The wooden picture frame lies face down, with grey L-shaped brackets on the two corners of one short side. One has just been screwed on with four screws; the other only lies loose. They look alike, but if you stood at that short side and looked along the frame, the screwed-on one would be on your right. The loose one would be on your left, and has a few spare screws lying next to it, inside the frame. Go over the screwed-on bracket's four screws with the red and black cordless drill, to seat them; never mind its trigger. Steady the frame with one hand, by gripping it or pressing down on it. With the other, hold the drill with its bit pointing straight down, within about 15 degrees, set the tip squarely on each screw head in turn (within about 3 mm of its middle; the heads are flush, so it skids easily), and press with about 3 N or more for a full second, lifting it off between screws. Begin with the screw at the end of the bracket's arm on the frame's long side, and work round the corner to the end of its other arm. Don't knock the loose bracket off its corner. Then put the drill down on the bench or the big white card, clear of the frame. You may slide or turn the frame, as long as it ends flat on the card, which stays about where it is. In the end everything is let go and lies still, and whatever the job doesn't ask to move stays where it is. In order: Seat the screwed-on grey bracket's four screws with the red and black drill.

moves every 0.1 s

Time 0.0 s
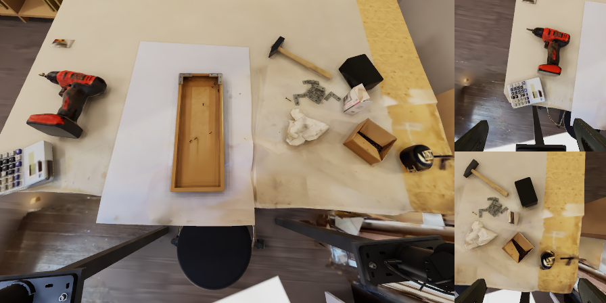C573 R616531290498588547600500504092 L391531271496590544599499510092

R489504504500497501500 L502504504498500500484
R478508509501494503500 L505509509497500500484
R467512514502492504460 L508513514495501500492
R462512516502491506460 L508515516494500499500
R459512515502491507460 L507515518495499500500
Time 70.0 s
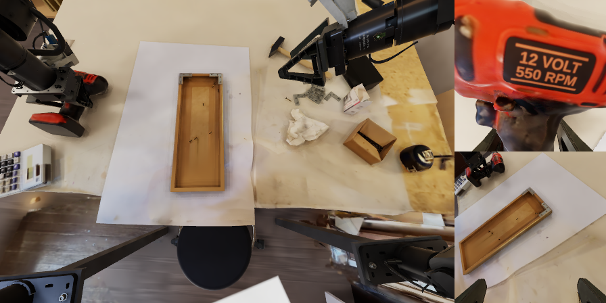C573 R537566314426565518547531582091 L413600308501600499600499504056

L500503498
L500503498
L500503498
L500503498
L500503498
L500503498
L500502498
L500502498
L500503498
L500502499
L501502498499500500522
L500502499499500500522
L501502499499500500518
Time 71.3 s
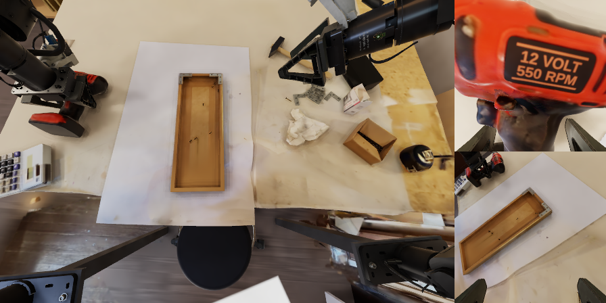C573 R537566314426565518547531582091 L412600308500600499600500505075

L501502499
L501502499
L501502499
L501491499
L501480499
L501461504
L501443513506501500500
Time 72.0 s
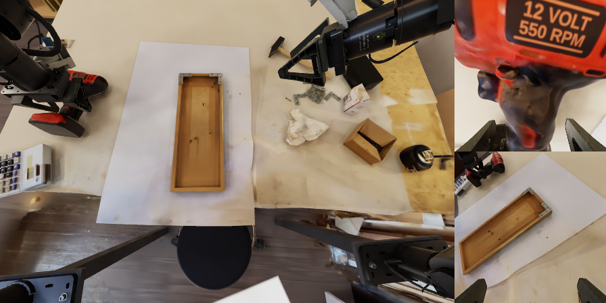C573 R537566314426565518547531582091 L412597304500600491600500505076

L502433516508501500500
L501429515509500500500
L501448515509500500500
L502469514509500499500
L501485508505501500500
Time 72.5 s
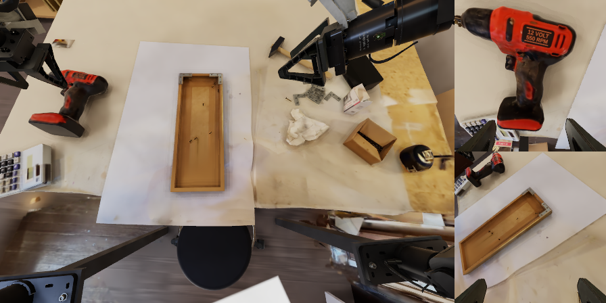C573 R537566314426565518547531582091 L412578307500600495600500505076

L501488506504501500500
L501488507505501500500
L501489507505501500500
L501491506504501500500
L501492504503501500500
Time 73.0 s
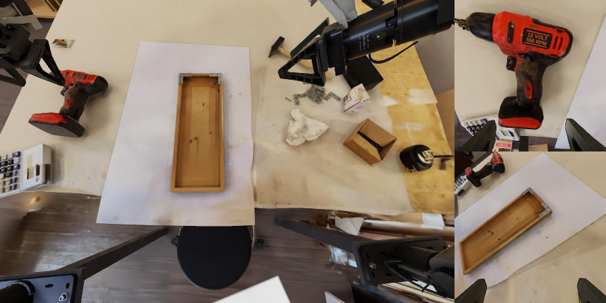C573 R537566314426565518547531582091 L412576308500600496600500505076

L501494503
L501496501
L501497500
L501498500
L500498499
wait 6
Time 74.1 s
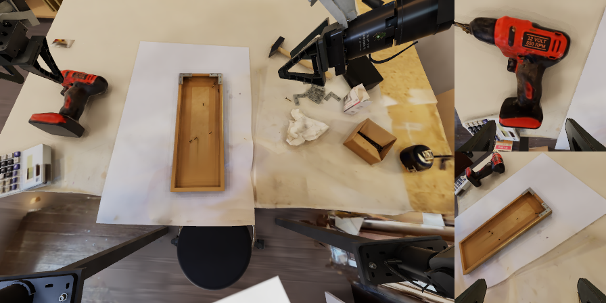C573 R537566314426565518547531582091 L412576308500600498600500505076

hold
hold
hold
hold
L500502499
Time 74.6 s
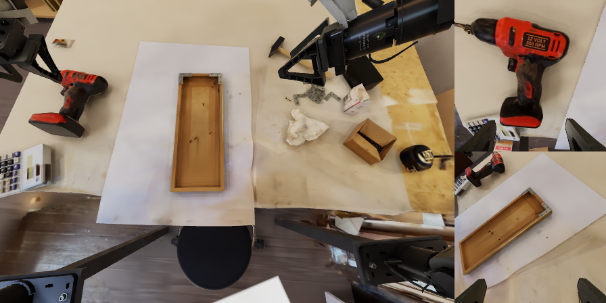C573 R537566314426565518547531582091 L412575308500600498600500505076

L500502499
hold
L500502499
hold
hold
